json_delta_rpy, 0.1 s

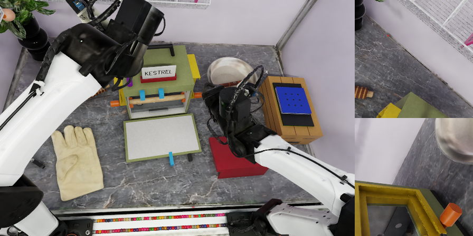R 386 -153 174, 90 13 -42, -33 -44 -83, 44. L 421 130 347, 81 32 -49, 52 -77 37, 44. Camera 12 22 734, 44 -10 -89, -5 -99 9

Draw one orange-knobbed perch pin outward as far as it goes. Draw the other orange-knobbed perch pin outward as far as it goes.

{"right": {"position": {"x": -1.4, "y": 0.4, "z": -8.4}, "rotation": {"roll": 2.7, "pitch": 1.2, "yaw": -0.3}}, "left": {"position": {"x": -8.8, "y": 4.2, "z": -12.7}, "rotation": {"roll": -2.8, "pitch": -0.6, "yaw": 1.0}, "grip": 0.49}}
